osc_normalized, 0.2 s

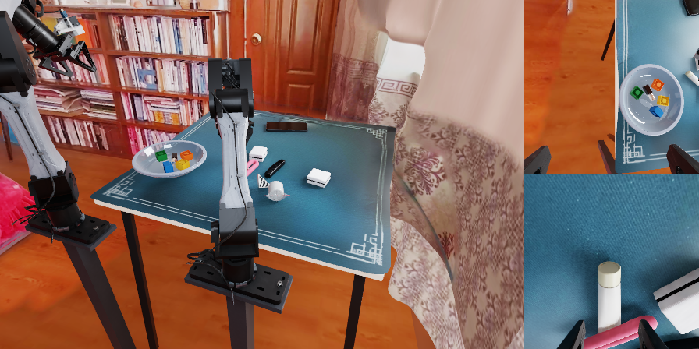R 418 -41 56, -2 -2 -100, 82 -57 -1, 45. L 272 359 303, 55 -18 -82, 0 -98 21, 95. Camera -377 -416 515, 79 29 -54, 34 -94 0

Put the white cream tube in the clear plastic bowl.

[-0.005, 0.000, -0.088, -0.002, 0.005, 0.000, 0.03, 0.000, 0.000, 0.000, 0.000, 0.000, 0.000, -1.00]
